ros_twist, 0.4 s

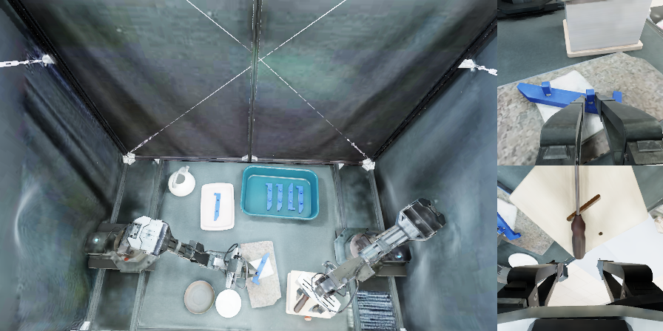R -204 -196 174, -27 24 -93, -67 -75 0, 46. L -95 -31 47, -17 -92 -35, -98 19 0, 8. Camera -219 19 1258, 45 -1 -89, 2 -100 2

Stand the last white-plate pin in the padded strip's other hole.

right_twist: {linear: {x: 0.000, y: 0.000, z: -0.009}, angular: {x: 0.00, y: 0.00, z: 0.00}}
right_gripper: {position: 0.046}
left_twist: {linear: {x: 0.001, y: 0.010, z: 0.006}, angular: {x: 0.00, y: 0.00, z: 0.00}}
left_gripper: {position: 0.018}
